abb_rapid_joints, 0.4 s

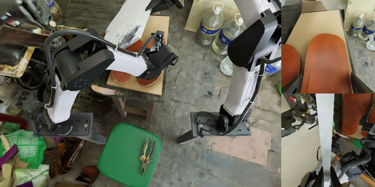R joints 26 116 126 -87 -45 47, 318 -24 280, -16 72 -68, -33 -68 -65, 9. L joints -61 124 69 3 -40 -34, 331 -57 18, 80 -10 -60, -17 -98 -7, 82. Camera -117 2 716, 34 1 -94, 0 -100 -1
T_ROB_R: MoveAbsJ [25.6,115.8,125.9,-86.7,-45.1,47.1], vmax, fine, tool0;
T_ROB_R: g_MoveTo 8.7;
T_ROB_L: MoveAbsJ [-60.7,124.1,68.6,3.3,-39.8,-34.3], vmax, fine, tool0;
T_ROB_L: g_MoveTo 81.6;

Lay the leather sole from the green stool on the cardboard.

T_ROB_R: MoveAbsJ [26.3,117.1,126.9,-85.1,-47.9,48.4], vmax, fine, tool0;
T_ROB_R: g_MoveTo 0.0;
T_ROB_L: MoveAbsJ [-60.6,123.7,68.8,3.7,-39.6,-34.2], vmax, fine, tool0;
T_ROB_L: g_MoveTo 41.8;
